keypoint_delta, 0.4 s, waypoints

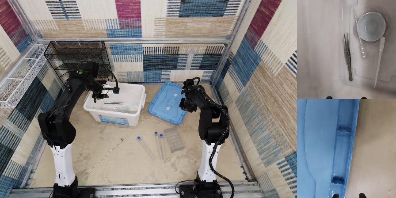R 243 819 579, 9 97 21, 93 0 -36, 22. L -242 688 599, 28 89 35, -13 40 -91, 28. Camera 886, 0 77 63, 100 0 0

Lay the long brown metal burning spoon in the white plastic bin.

R500500500496500502504500499 L507486327488507473450521485
